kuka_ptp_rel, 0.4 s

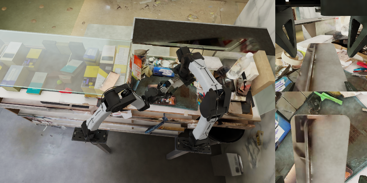R joints 18 106 96 -72 10 68, 368 -220 153, 18 -12 -98, -76 -64 -6, 91. L joints -57 131 64 70 -7 4, 334 -172 128, 64 -77 5, -77 -64 -6, 60. Camera -182 26 982, 46 2 -89, 9 -100 2

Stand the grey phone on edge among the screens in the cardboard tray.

R: PTP_REL {A1 1.26, A2 -0.45, A3 2.32, A4 -2.80, A5 1.26, A6 1.38}
R: GRIP(92.2)
L: PTP_REL {A1 0.04, A2 0.12, A3 0.07, A4 0.10, A5 0.15, A6 -1.72}
L: GRIP(19.8)
